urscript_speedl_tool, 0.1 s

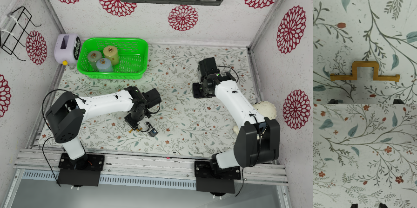R 201 761 472, -5 92 38, 100 1 10, 22. L -82 842 355, -4 100 4, -72 0 -69, 57. Camera 912, 0 88 48, 100 0 0

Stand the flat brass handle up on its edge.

speedl(in_tool([0.000, 0.000, 0.000, 0.00, 0.00, 0.00]), a=5) # right
rq_move(196) # right
speedl(in_tool([0.010, 0.000, 0.059, -0.02, -0.73, -0.02]), a=5) # left
rq_move(101) # left
